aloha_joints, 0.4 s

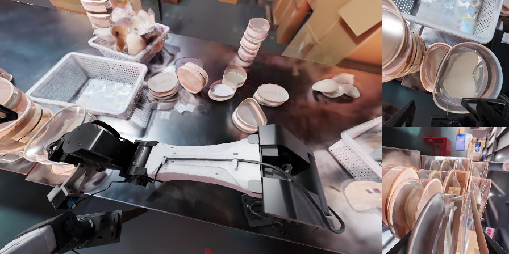R joints 71 125 90 17 -4 -93, 196 297 184, 25 92 -31, 6 30 95, 74. L joints 17 69 93 -88 7 13, 228 357 312, 44 1 -90, 3 -100 0, 74. Camera 59 10 530, 47 -12 -87, -12 -99 7
[0.292, 1.212, 1.619, -1.538, 0.116, 0.227, 0.79, 1.241, 2.184, 1.577, 0.292, -0.062, -1.615, 0.78]

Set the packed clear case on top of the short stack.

[0.292, 1.212, 1.619, -1.538, 0.116, 0.227, 0.78, 1.217, 2.292, 1.714, 0.274, -0.204, -1.646, 0.73]
